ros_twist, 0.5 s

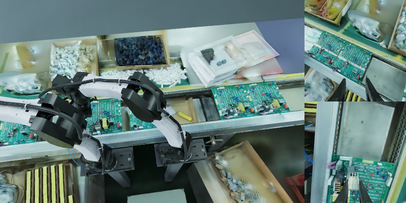R 196 255 332, -1 27 -96, 98 18 4, 15. L 186 523 503, 58 32 -75, 44 -90 -4, 29. Camera -202 3 1106, 49 -7 -87, -12 -99 1

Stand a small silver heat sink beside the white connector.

right_twist: {linear: {x: -0.011, y: 0.006, z: -0.022}, angular: {x: 0.02, y: 0.04, z: 0.01}}
right_gripper: {position: 0.000}
left_twist: {linear: {x: 0.006, y: 0.010, z: -0.009}, angular: {x: -0.06, y: -0.04, z: 0.00}}
left_gripper: {position: 0.029}
